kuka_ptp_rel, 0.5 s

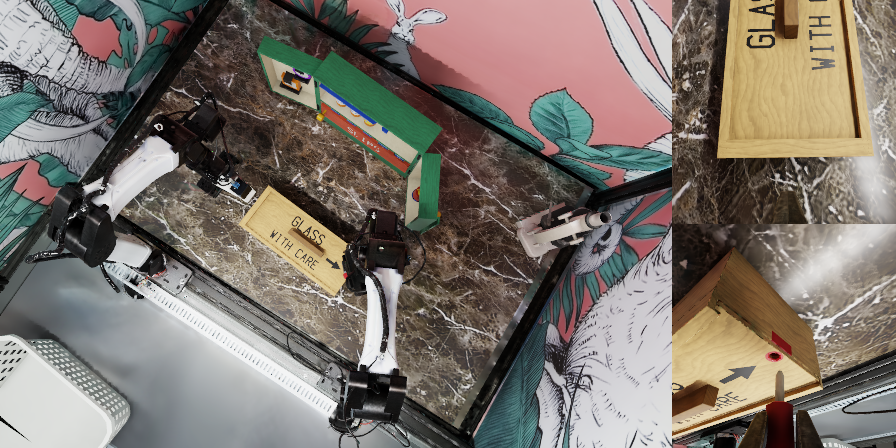R joints 26 101 82 -80 -19 67, 234 -130 126, -27 23 -93, -67 -74 2, 15. L joints -1 91 63 -62 39 93, 264 188 115, -5 -64 -77, -100 8 0, 0. Camera 203 -116 1229, 10 7 -99, 53 -85 0

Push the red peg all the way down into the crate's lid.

R: PTP_REL {A1 0.01, A2 0.11, A3 -0.71, A4 0.78, A5 0.00, A6 0.02}
R: GRIP(0.0)
